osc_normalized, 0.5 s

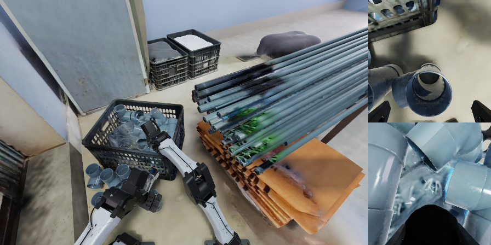R 500 122 175, 67 16 -73, 23 -97 0, 56. L 185 123 170, 34 -18 -92, -45 -89 0, 95. Camera -49 -46 888, 68 1 -73, -2 -100 -3

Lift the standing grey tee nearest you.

[-0.116, -0.040, 0.297, 0.000, 0.000, -0.012, -0.47, 0.041, -0.014, -0.240, 0.001, 0.003, -0.001, -1.00]
